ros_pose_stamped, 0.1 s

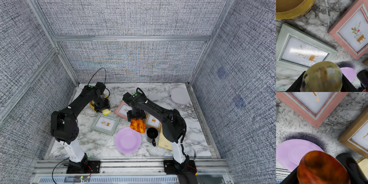R 270 -29 121, -3 2 -100, 20 -98 -2, 75. L 342 194 135, 4 -18 -98, 23 -95 19, 53. Camera -129 -41 896, 65 0 -76, -1 -100 0
right_pose: {position: {x: 0.2698, y: -0.0289, z: 0.1209}, orientation: {x: -0.995, y: -0.100, z: 0.013, w: 0.011}}
right_gripper: {position: 0.0752}
left_pose: {position: {x: 0.3422, y: 0.1939, z: 0.1346}, orientation: {x: 0.988, y: 0.118, z: 0.009, w: 0.095}}
left_gripper: {position: 0.0534}

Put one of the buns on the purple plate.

right_pose: {position: {x: 0.2977, y: -0.0479, z: 0.1401}, orientation: {x: -0.992, y: 0.121, z: 0.007, w: 0.043}}
right_gripper: {position: 0.0401}
left_pose: {position: {x: 0.2730, y: 0.1455, z: 0.1296}, orientation: {x: 0.994, y: -0.010, z: 0.013, w: 0.106}}
left_gripper: {position: 0.0202}
